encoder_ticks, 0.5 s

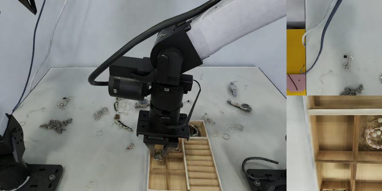R joints 81 96 62 -54 0 83, 48 -15 58, 1 6 -100, -3 -100 -6, 19. L joints 12 78 99 -84 6 11, 283 352 308, 48 -1 -88, -1 -100 1, 92. Camera -245 -1 426, 81 5 -59, 4 -100 -2
2965,3138,2758,1436,2051,2987,19,2182,2937,3177,1097,2121,2174,92

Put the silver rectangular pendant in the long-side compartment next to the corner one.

2965,3191,2756,1457,2050,2974,16,2182,2937,3177,1097,2121,2174,92
